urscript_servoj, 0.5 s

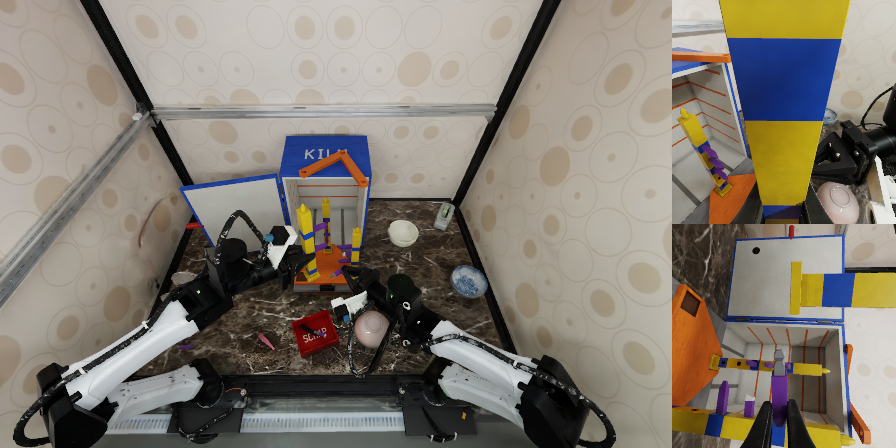R joints 43 54 23 22 -3 -91, 249 -66 234, 69 71 -15, 11 9 99, 9. L joints -43 57 50 -3 16 4, 236 30 342, 51 -84 -17, -86 -52 -1, 22. Camera -145 -36 907, 64 0 -77, -1 -100 0
servoj([0.7463, 0.9370, 0.4070, 0.3855, -0.0452, -1.5927]) # right
rq_move(231) # right
servoj([-0.7552, 1.0028, 0.8708, -0.0524, 0.2776, 0.0669]) # left
rq_move(196) # left

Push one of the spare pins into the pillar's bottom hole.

servoj([0.7522, 0.9958, 0.3912, 0.6196, -0.0628, -1.5718]) # right
rq_move(255) # right
rq_move(255) # left
